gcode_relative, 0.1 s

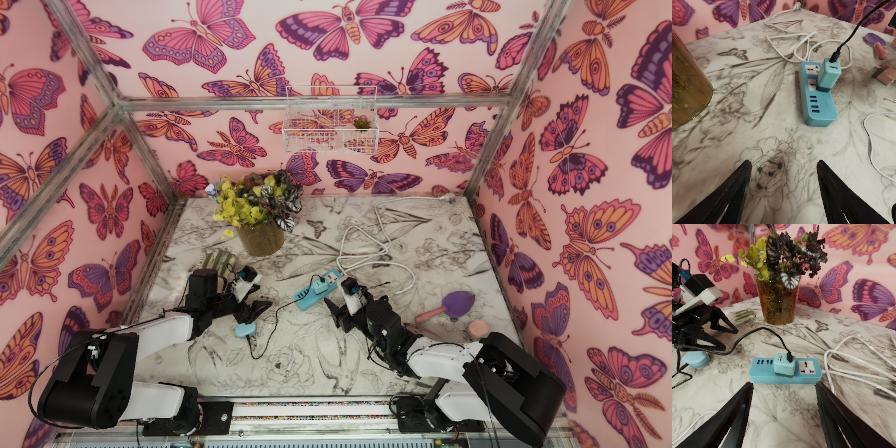R 261 -61 128, 75 61 -25, 63 -77 0, 65. L 292 158 61, 48 -68 -55, -78 -62 8, 69. Camera -120 -58 888, 63 0 -77, -1 -100 -1

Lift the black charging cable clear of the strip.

T1 G91 G1 X0.0 Y0.0 Z0.0 A0.0 B0.0 C0.0 S65.8
T2 G91 G1 X0.0 Y-0.2 Z0.3 A0.0 B0.0 C0.0 S70.1
